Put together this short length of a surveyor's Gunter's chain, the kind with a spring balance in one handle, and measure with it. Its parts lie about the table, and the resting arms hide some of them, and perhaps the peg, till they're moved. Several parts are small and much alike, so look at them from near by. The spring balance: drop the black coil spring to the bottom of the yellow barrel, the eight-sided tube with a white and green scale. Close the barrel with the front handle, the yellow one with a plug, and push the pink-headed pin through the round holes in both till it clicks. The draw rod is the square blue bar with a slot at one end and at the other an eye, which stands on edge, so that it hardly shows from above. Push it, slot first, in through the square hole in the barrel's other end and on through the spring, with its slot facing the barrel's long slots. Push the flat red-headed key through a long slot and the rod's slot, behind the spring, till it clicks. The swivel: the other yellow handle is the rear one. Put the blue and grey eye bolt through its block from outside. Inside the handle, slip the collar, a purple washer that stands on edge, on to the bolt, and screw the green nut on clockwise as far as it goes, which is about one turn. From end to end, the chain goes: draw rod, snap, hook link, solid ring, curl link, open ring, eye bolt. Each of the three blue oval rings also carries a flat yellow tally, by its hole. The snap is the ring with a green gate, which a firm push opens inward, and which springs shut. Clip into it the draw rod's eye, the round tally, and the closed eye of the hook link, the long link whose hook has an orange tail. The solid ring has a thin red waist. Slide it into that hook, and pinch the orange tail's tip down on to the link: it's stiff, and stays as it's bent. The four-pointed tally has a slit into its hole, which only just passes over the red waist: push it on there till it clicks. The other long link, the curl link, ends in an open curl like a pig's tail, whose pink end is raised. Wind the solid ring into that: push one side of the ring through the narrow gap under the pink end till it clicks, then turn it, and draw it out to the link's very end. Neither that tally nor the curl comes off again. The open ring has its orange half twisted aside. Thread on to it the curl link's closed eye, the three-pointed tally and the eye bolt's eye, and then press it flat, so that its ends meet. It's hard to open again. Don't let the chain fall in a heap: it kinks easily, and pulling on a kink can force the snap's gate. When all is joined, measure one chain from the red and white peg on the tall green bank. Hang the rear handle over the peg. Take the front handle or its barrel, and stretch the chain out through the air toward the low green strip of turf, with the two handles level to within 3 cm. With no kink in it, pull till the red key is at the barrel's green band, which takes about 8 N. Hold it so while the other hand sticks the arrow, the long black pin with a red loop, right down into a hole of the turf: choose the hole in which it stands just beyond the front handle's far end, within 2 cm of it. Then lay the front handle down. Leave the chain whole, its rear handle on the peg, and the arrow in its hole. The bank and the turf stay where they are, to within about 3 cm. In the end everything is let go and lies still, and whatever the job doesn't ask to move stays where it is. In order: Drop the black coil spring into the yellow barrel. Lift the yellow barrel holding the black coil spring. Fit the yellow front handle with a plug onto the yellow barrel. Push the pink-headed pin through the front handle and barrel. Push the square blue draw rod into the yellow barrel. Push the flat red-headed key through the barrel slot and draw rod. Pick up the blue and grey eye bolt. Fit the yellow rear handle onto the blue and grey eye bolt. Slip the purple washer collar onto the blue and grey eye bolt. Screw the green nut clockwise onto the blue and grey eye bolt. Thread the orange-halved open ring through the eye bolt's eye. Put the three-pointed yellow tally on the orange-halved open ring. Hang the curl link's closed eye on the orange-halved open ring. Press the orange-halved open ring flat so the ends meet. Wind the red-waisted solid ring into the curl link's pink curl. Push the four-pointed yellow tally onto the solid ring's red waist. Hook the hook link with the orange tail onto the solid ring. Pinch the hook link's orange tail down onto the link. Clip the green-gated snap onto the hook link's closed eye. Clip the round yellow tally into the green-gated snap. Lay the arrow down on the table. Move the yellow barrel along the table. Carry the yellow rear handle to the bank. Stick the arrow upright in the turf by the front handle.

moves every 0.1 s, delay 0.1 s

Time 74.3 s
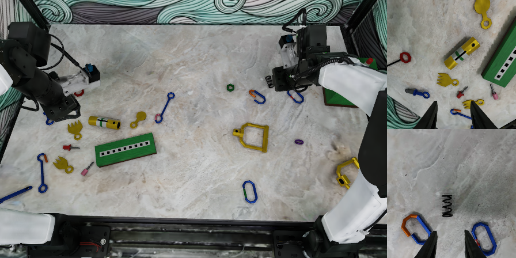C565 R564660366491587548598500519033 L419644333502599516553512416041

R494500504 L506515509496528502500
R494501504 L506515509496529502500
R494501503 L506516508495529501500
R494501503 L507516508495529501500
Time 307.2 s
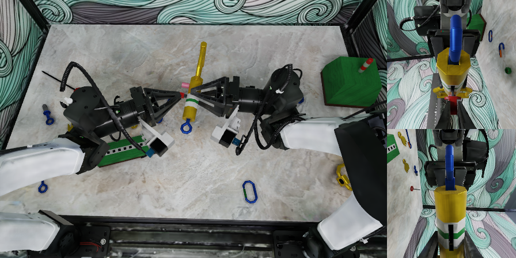C565 R498622329401496509503401488028 L490622328592500538496599511009

R507500500 L497500504501497500491
R504501499 L496499506501496500491
R503501498 L495499508501495500491
R503501498 L494499508501495500491
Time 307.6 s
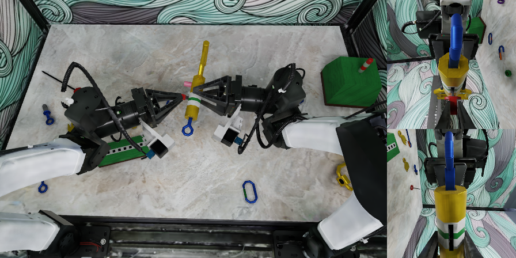C565 R499621329401495509504401488028 L491622327593500536496599511009

R503501498 L494499508501495500491
R503501498 L494500508501495500491
R503501498 L494500508501494500491
R502501499 L494500509501494500491
R502501499 L494500509500494500491
L493500510500493500491
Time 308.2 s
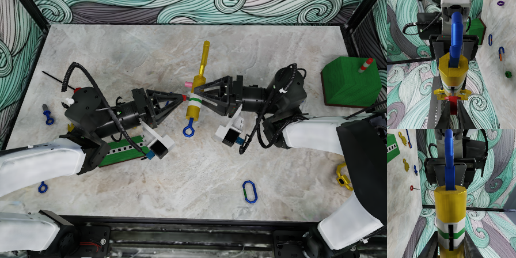C565 R499621329400495509504401488028 L492622327594500535496599511009

L493500510500493500491
L491499509501494500491
L489499507501494500491
L487499506501494500491
L486499504501495501491
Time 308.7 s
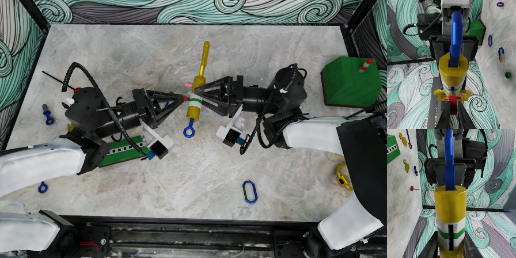C565 R500621329400495508504401488028 L492622327594500535496599511009

L485499502501495501491
L483499502501495501491
L482499503502494501491
R499502500 L482499504502493500491
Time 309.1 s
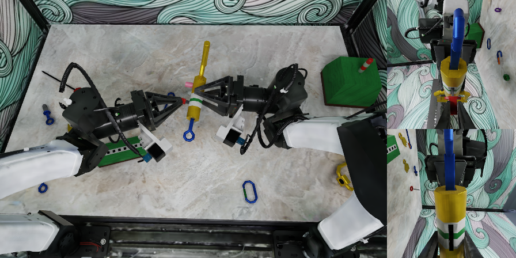C565 R500621329400495508504401487028 L491622325595501532495599510009

R500502501 L481499505502493500491
R500502502 L480499506502493500491
R502502503 L479499507502493500491
R503502504 L477498508502492500491
